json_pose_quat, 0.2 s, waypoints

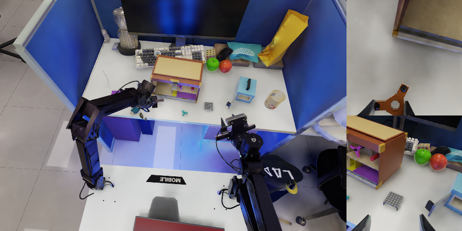R 282 -253 180, 94 29 -20, 33 -93 17, 43. L 419 118 46, 47 -10 -87, 10 -98 16, 29. Camera -118 -21 908, 48 1 -88, 6 -100 2
{"right": {"position": [0.282, -0.253, 0.180], "rotation": [0.039, -0.752, -0.183, -0.632], "gripper": 0.043}, "left": {"position": [0.419, 0.118, 0.046], "rotation": [0.068, 0.966, 0.066, 0.241], "gripper": 0.029}}

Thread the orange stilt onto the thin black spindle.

{"right": {"position": [0.308, -0.197, 0.185], "rotation": [0.004, -0.629, -0.320, -0.708], "gripper": 0.045}, "left": {"position": [0.403, 0.106, 0.073], "rotation": [0.194, 0.943, 0.199, 0.183], "gripper": 0.018}}
